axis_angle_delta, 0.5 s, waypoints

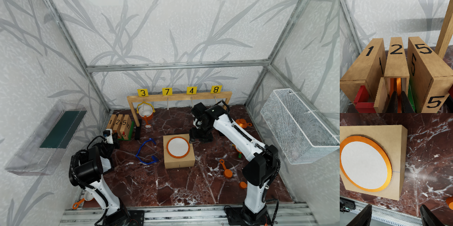R 321 -82 181, -3 23 -97, 6 -97 -23, 63. L 446 424 86, 98 -9 -15, -9 -100 -1, 6. Camera -54 50 869, 65 1 -76, -2 -100 -3

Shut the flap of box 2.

right position: 0.0 0.0 0.0; gripper: 6.4
left position: 0.0 -0.1 0.0; rotation: -0.69 0.12 -0.71 0.7; gripper: 0.8
